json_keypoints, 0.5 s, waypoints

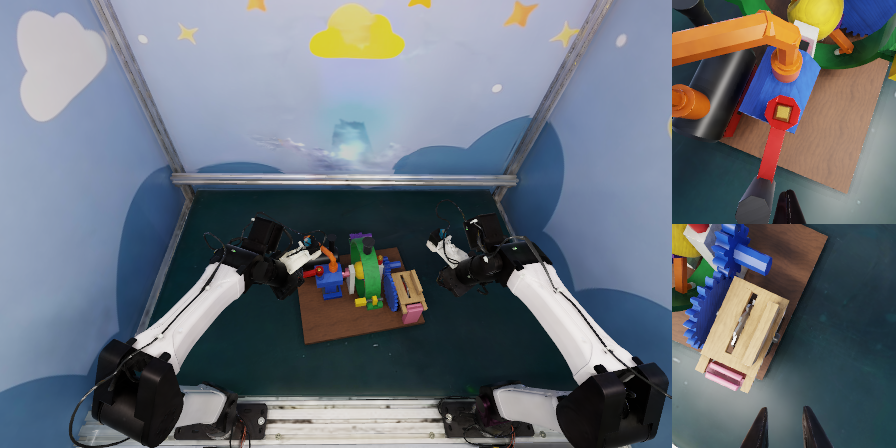R 275 -223 175, 34 24 -91, 57 -82 0, 22. L 282 137 162, 31 -46 -84, -84 -55 -1, 0. Camera -132 60 879, 64 -2 -77, -1 -100 2
{"right": {"points": [234.5, -251.6, 284.2, 263.2, -205.6, 175.1, 287.3, -240.2, 175.0]}, "left": {"points": [245.0, 191.8, 262.5, 273.5, 131.6, 162.3, 290.2, 142.5, 162.4]}}

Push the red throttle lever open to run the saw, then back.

{"right": {"points": [234.6, -251.6, 284.2, 263.2, -205.3, 175.1, 287.7, -240.4, 175.1]}, "left": {"points": [251.7, 187.1, 266.5, 279.8, 123.7, 168.1, 296.8, 134.3, 168.1]}}
